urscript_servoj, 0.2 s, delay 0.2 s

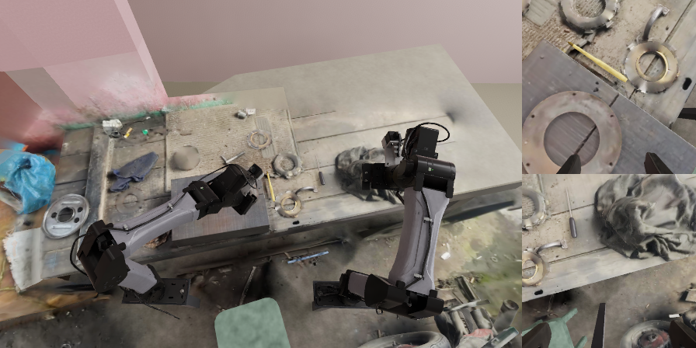R joints -14 76 98 -85 -4 -11, 270 -362 299, 44 -2 -90, -4 -100 0, 92. L joints -48 89 70 -35 -1 -5, 277 10 153, 40 -40 -82, -68 -73 2, 49. Camera -95 -46 976, 48 2 -87, 2 -100 -1
servoj([-0.2471, 1.3349, 1.7109, -1.4863, -0.0776, -0.1930]) # right
rq_move(0) # right
servoj([-0.8381, 1.5597, 1.2168, -0.6105, -0.0184, -0.0931]) # left
rq_move(119) # left

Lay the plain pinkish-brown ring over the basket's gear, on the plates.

servoj([-0.8505, 1.5853, 1.2325, -0.6096, -0.0664, -0.1251]) # left
rq_move(117) # left
